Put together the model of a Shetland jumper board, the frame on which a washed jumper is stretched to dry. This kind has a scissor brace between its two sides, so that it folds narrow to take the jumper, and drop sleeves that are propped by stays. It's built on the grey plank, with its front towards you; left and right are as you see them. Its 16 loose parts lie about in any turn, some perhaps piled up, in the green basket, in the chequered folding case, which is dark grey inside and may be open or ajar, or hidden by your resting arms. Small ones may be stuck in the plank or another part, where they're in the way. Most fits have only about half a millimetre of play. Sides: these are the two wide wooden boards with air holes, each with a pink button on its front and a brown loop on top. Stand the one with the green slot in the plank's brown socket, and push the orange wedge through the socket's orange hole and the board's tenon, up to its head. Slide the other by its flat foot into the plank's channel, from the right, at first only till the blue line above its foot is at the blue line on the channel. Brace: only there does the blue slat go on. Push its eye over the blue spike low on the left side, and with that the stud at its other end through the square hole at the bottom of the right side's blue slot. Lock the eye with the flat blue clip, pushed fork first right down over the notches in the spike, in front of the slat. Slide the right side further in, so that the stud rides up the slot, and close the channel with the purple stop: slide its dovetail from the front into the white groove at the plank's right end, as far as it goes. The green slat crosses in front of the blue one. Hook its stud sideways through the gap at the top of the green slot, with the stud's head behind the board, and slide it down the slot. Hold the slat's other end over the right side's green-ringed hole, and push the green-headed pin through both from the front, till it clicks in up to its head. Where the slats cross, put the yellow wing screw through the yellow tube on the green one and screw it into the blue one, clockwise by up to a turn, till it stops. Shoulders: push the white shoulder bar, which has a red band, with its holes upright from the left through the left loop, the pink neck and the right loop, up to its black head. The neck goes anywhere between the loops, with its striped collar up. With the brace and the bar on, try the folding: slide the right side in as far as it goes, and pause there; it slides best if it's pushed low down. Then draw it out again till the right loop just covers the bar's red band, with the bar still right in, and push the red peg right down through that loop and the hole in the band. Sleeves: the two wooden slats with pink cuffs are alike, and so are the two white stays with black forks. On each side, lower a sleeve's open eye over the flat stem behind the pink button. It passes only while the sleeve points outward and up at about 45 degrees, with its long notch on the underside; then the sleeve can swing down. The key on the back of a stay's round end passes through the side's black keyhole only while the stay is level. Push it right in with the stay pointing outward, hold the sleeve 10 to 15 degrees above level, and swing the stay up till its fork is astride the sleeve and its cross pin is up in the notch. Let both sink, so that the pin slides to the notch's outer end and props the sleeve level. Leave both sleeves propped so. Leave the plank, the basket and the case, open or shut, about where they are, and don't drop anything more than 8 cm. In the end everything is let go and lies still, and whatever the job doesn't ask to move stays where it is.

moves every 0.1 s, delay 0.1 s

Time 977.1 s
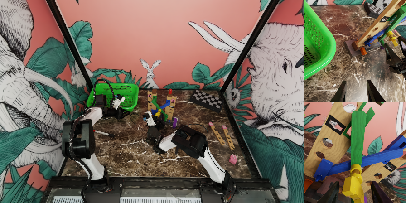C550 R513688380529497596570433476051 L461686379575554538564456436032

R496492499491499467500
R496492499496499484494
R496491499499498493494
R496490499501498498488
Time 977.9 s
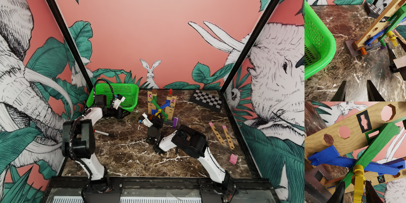C550 R513687380529497596537408486027 L461686379575554538564456436032

R497494499502498503488
R497497499501499502488
R498499500500499501490
R498501500500499500491
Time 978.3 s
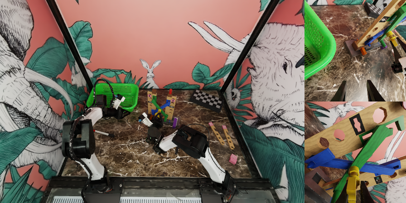C550 R512685379528496596540410484014 L461686379575554538564456436032

R498501500500499500493
R499501500500500500494
R499501500500500500495
R499501500500500500495
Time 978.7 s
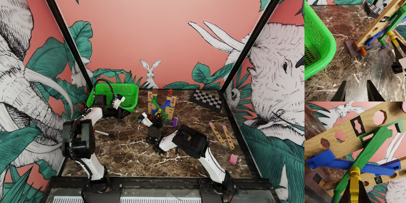C550 R512686379528496596539409485010 L461686379575554538564456436032

R500501501506499522504
R500501502512498543500
R500501502517498561500
R500501502519497570500
R500500503521497575500
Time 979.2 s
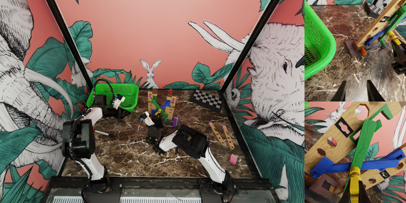C550 R512686379528496596570432477010 L461686379575554538564456436032

R500501503521497578500
R500501503521497579500
R500501503522497579500
R501500503521498579500
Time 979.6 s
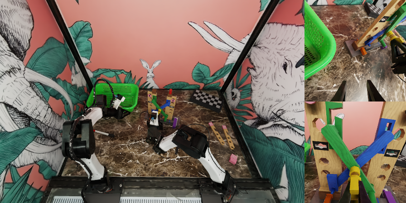C550 R512686379528497596596501472010 L461686379575554538564456436032

R501500503521498579500
R501500504521498579500
R501500504521498579500
R501500504521498578500
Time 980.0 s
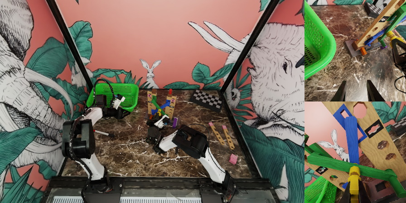C550 R511686380528498596567572482010 L461686379575554538564456436032

R501500504521498578500
R502500504521498577500
R502500505521498577500
R501500505515498556500
